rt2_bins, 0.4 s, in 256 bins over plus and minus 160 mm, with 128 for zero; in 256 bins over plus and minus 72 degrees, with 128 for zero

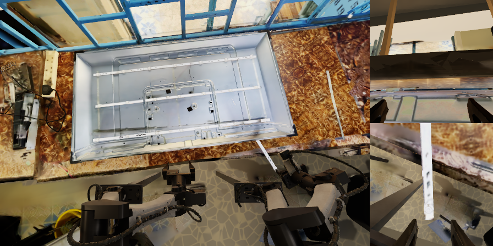R 98 -415 40, 29 15 -95, 43 -90 -1, 41. L 127 39 35, 70 2 -72, -2 100 1, 93. Camera 150 -4 866, 20 2 -98, -2 -100 -2

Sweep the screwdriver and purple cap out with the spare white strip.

0 140 141 97 128 128 132 140 128 128 128 128 128 128 0
